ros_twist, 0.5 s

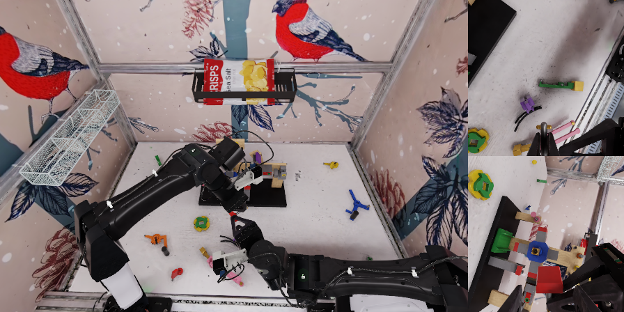R 182 8 210, 81 53 -25, 13 25 96, 45. L 230 -7 220, 0 -46 -89, -82 -50 26, 5. Camera -120 -6 802, 70 4 -72, 3 -100 -2

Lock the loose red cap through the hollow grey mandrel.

right_twist: {linear: {x: 0.016, y: 0.005, z: -0.008}, angular: {x: -0.02, y: 0.01, z: -0.02}}
right_gripper: {position: 0.044}
left_twist: {linear: {x: 0.000, y: 0.000, z: 0.000}, angular: {x: 0.00, y: 0.00, z: 0.00}}
left_gripper: {position: 0.000}
